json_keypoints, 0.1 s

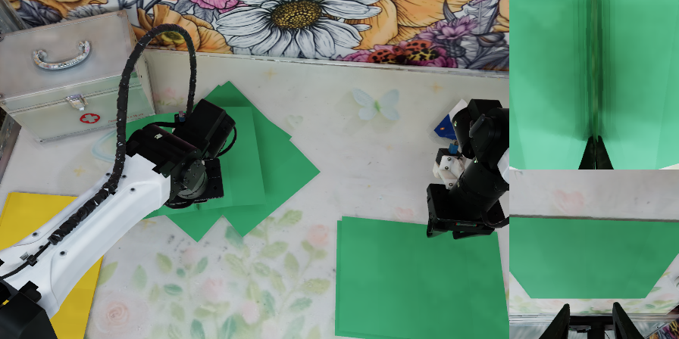R 349 -295 107, -25 0 -97, 0 -100 0, 40. L 402 131 89, 23 5 -97, 21 -98 0, 2. Camera 149 3 772, 40 3 -92, 8 -100 0
{"right": {"points": [378.3, -295.4, 222.9, 348.6, -265.2, 106.7, 348.5, -325.2, 106.6]}, "left": {"points": [374.2, 124.7, 205.9, 403.9, 119.8, 89.2, 399.2, 141.7, 89.3]}}

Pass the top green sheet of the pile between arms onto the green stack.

{"right": {"points": [378.1, -289.2, 224.1, 349.7, -257.7, 107.9, 347.1, -317.6, 107.8]}, "left": {"points": [368.7, 121.8, 206.1, 397.4, 116.6, 89.3, 394.2, 136.3, 89.3]}}
